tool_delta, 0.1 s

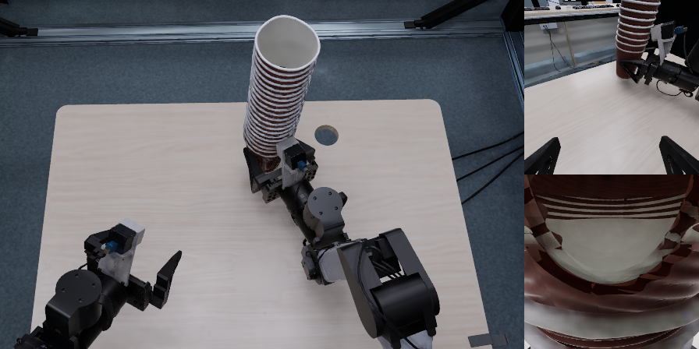R 53 989 576, -50 -8 86, 86 0 51, 77. L -133 931 359, 46 30 84, 88 -1 -48, 94. Camera 1091, 4 89 46, 100 -4 0

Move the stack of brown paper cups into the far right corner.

R510580475484502498498 L500500500500500500501
